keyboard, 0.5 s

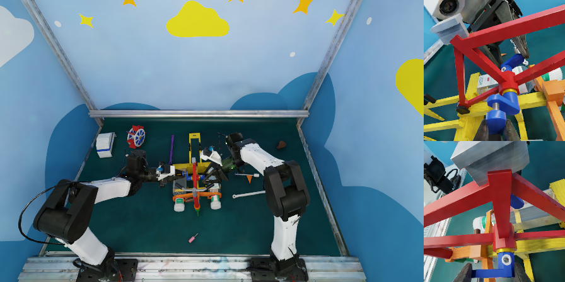R -24 744 404, -84 47 -26, -4 43 90, 39. L -123 745 420, 95 26 17, 8 33 -94, 15. Camera 871, 0 78 63, 100 0 0

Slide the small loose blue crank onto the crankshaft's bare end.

R> d9 r4 s5 k1 q1 z16 L> x15
